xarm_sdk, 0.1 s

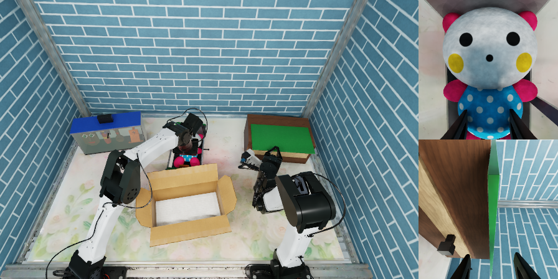R 416 -334 133, 90 -43 -6, 5 -3 100, 46. L 482 24 58, 40 -3 -91, -7 -100 0, 45. Camera -132 -48 875, 64 -2 -77, -1 -100 2
right.set_servo_cartesian([415.8, -333.8, 133.3, 93.3, -0.2, 64.2])
right.set_gripper_position(413)
left.set_servo_cartesian([482.1, 24.1, 58.0, 179.7, -23.9, -3.8])
left.set_gripper_position(407)

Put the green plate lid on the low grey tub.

right.set_servo_cartesian([426.8, -333.4, 128.3, 94.2, 0.3, 64.8])
left.set_servo_cartesian([481.2, 22.5, 56.7, 179.8, -23.8, -4.0])
left.set_gripper_position(411)
